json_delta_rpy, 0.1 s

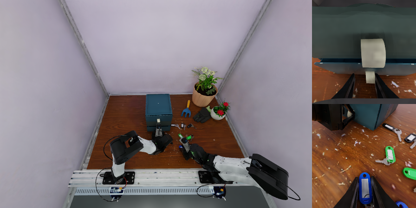R 186 -120 16, 62 49 -62, 63 -78 1, 25. L 308 56 31, 89 8 -45, 6 -100 -6, 44. Camera -115 65 867, 65 0 -76, 0 -100 -1

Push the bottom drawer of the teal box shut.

{"right": {"grip": 0.24}, "left": {"position": {"x": 0.3, "y": -0.3, "z": -0.4}, "rotation": {"roll": 0.0, "pitch": -0.2, "yaw": 0.1}, "grip": 0.49}}
